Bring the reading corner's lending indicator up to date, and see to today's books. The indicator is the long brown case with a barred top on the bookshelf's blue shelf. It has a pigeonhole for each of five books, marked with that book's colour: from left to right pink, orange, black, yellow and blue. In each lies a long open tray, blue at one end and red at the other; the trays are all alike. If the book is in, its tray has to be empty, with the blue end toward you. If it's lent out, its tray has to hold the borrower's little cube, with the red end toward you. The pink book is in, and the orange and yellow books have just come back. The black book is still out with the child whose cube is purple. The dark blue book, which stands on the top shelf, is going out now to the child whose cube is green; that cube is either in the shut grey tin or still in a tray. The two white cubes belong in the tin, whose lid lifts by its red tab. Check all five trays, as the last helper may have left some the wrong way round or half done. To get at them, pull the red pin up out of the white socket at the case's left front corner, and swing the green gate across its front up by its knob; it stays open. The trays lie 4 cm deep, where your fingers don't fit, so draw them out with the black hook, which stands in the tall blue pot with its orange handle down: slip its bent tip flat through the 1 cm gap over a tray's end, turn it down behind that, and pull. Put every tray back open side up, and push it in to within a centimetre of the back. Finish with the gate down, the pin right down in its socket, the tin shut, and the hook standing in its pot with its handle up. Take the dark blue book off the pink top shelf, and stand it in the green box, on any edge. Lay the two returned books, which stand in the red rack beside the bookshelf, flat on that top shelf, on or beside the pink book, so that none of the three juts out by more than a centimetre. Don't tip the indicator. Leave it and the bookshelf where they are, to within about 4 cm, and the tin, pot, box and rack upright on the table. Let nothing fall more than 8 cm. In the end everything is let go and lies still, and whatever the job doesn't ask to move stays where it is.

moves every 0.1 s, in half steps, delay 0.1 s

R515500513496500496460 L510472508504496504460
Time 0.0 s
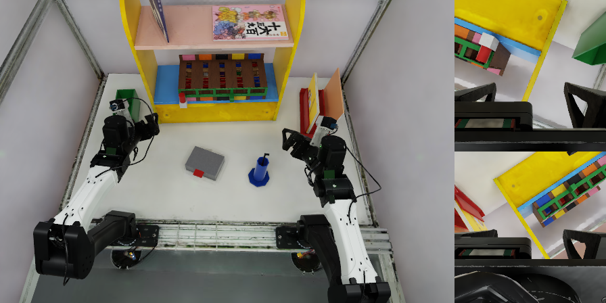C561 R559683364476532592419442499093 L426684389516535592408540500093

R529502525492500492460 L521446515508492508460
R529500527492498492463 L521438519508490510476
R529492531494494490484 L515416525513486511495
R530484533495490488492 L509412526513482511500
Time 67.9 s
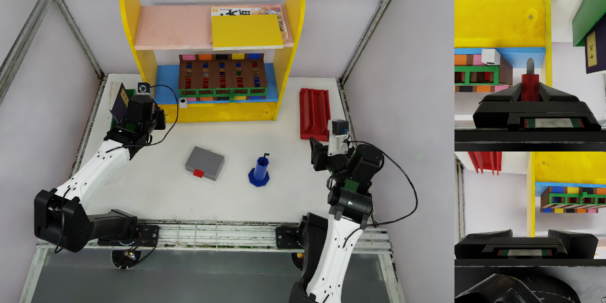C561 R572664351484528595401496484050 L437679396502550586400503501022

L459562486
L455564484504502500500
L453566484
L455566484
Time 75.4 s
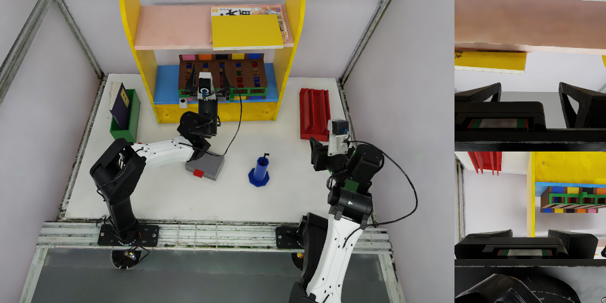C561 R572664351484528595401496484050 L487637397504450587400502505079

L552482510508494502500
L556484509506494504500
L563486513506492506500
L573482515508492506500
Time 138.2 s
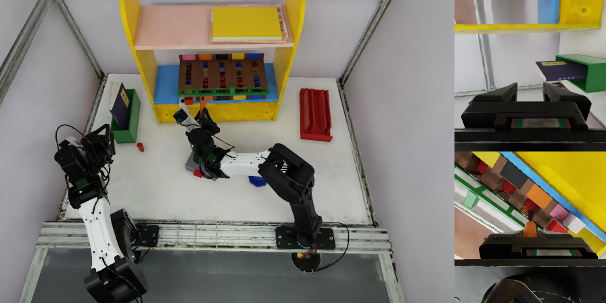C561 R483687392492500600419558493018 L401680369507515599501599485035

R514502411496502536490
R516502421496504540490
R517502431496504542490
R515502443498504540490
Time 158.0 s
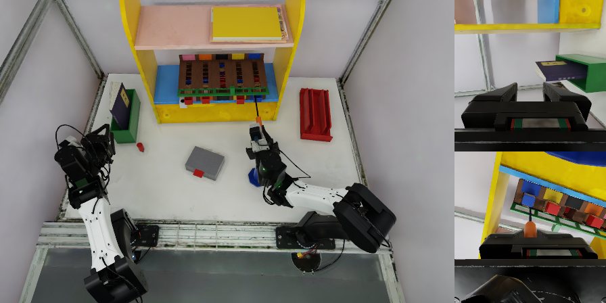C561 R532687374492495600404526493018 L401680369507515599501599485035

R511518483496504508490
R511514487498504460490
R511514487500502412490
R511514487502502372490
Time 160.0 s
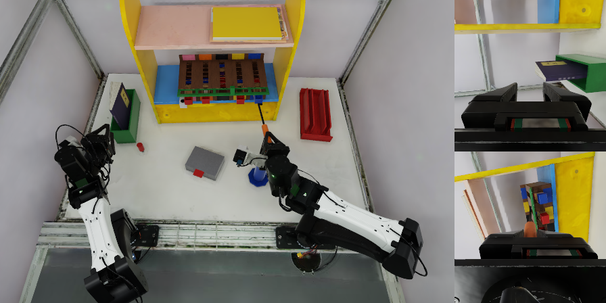C561 R534671359483517597482596480018 L401680369507515599501599485035

R524520455453486486490
R528520449449484486490
R533522444445484485490
R535522438441482485490
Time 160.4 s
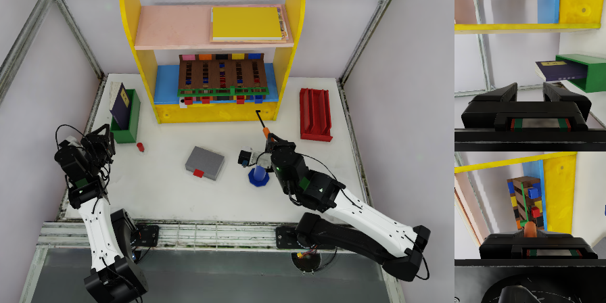C561 R534666356477532592485592464018 L401680369507515599501599485035

R533522434439480485490
R531528433437480485490
R529532429435478483490
R529530427435476483490
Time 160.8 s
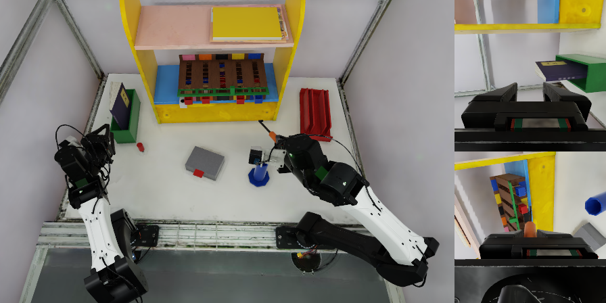C561 R539660351469553579491581442018 L401680369507515599501599485035

R528524423435474485490
R523530427437474483490
R515540429439474483490
R509546438449478484490
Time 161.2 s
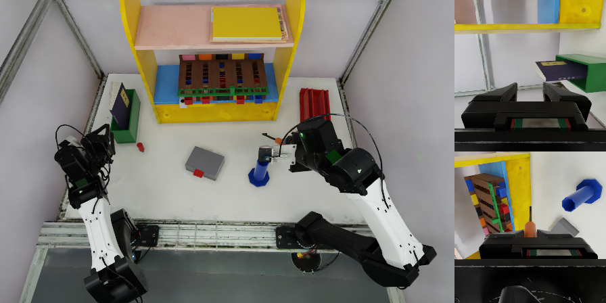C561 R542657347466571562498566425018 L401680369507515599501599485035

R510544448461484488490
R512532455476490491490
R512522461484494493490
R511518469488496495490
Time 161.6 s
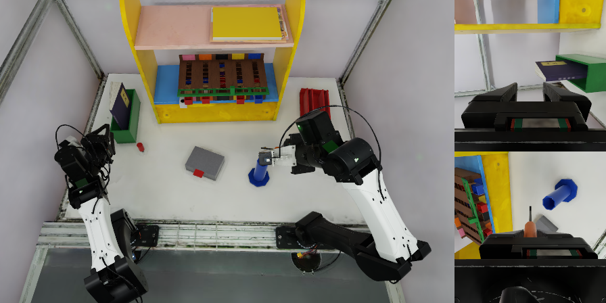C561 R542661344466580550505554416018 L401680369507515599501599485035

R511516471490496494490
R511516473490496494490
R511516473490496494490
R511516473490498494490
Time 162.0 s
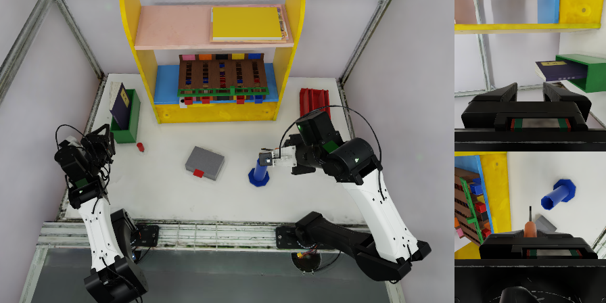C561 R542661344466580549506554416018 L401680369507515599501599485035

R511516473490498494490
R513516475490498494490
R513516475490498494490
R511516475490498494490
R511516475490498494490
R511516475490498494490
R511516475490498494490
R511516475490498494490
R511516475490498494490
R511514475490498494490
R511514475490498494490
R511516475490498494490
R511516475490498494490
R511518475490498494490
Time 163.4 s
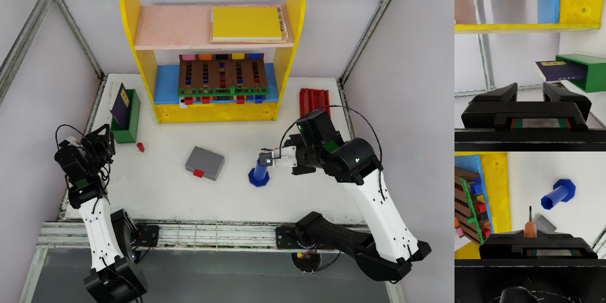C561 R542661344466580549506554416018 L401680369507515599501599485035

R513518475490498494490
R513518475490498494490
R511518475490498494490
R511518475490498494490
R511518475490498494490
R511518475490498494490
R511518475490498494490
R511518475490498494490
R511518475490498494490
R511518475490498494490
R511518475490498494490
R511516479490498494490
R507514486492498496490
R504510490494498498490
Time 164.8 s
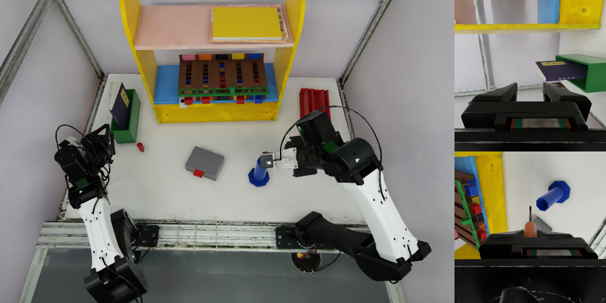C561 R543662342467582546507551414018 L401680369507515599501599485035

R502508494
R502506494
R502506496
R502506496
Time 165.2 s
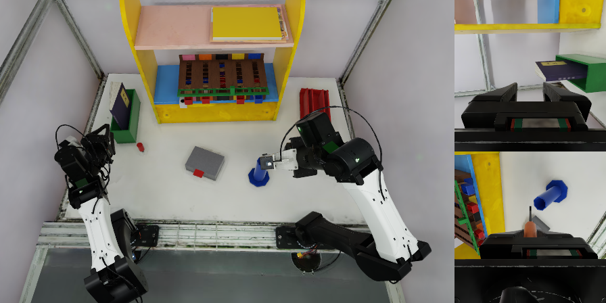C561 R543662342466583545508550414018 L401680369507515599501599485035

R500514500496498494490
R500520502492498492490
R500524504492498492490
R500522504492498492490
R498524504492496492490
R498524506490496492490
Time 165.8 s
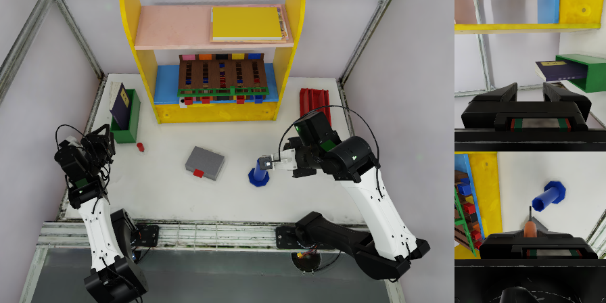C561 R542664342468584543510548413018 L401680369507515599501599485035

R498526506490496490490
R498526504490496490490
R500522500492498492490
R502516498494498496490
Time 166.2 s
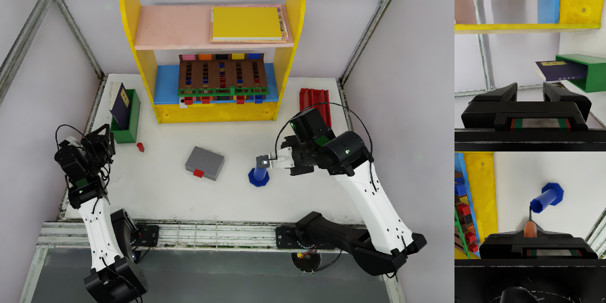C561 R541666344470587540513545412018 L401680369507515599501599485035

R504514496496500496490
R504512496
R504510496
R504510498
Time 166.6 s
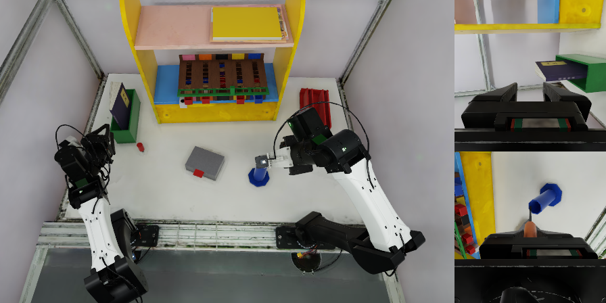C561 R541667344470588538514543411018 L401680369507515599501599485035

R504510498
R504510498
R504508498
R504508496
R504508496
R504508498
R504508498
R504506498
R502506498
R504506498
R504506498
R504506498
R502506498
R502506498
R496526510488500493490
R489546523479500487490
R481560533471500481490
R476570541465500480490
R478570537467500481490
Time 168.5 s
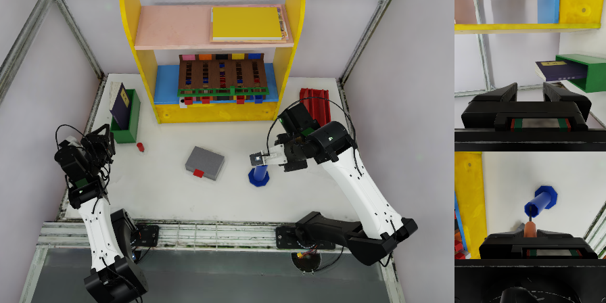C561 R539674348477593529517533407018 L401680369507515599501599485035

R481562533473500483490
R483554531475500487490
R483558533473500485490
R489562531473500489490
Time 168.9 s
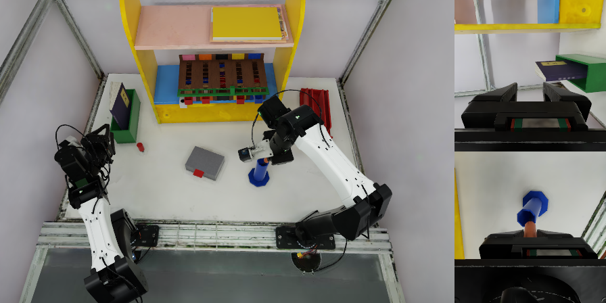C561 R535686355487598512519514403018 L401680369507515599501599485035

R497562526476498495490
R505550516482498503490
R508548506484496507490
R508534500488496505490
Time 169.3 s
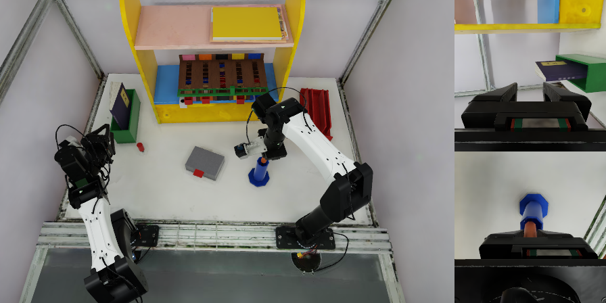C561 R534694360490599502518504402018 L401680369507515599501599485035

R504522496492496502490
R500512494494496502531
R502510492494498500531
R502508492494498498525
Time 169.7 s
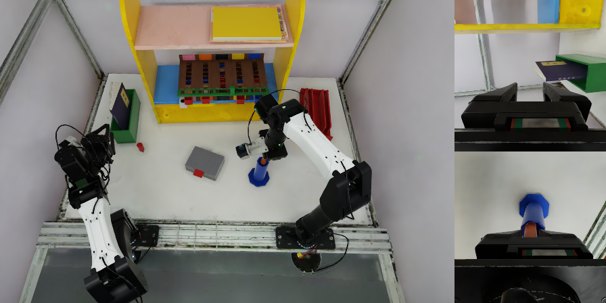C561 R534697361487599500519503402035 L401680369507515599501599485035

R504508490492500498500
R505508488492500498500
R505508488492500498500
R505508488492500498500
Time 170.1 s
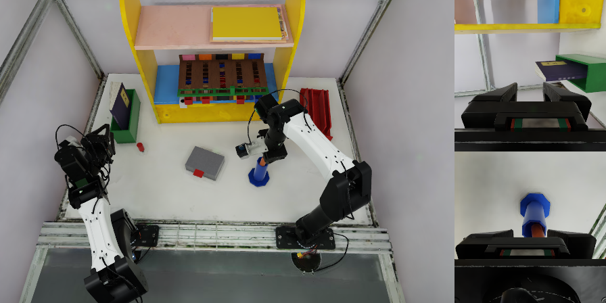C561 R534697361487599500519503402048 L401680369507515599501599485035

R508476490502500504500
R510442490512500509500
R500418502523504519491
R490402510529510527491
R477428519524520533495
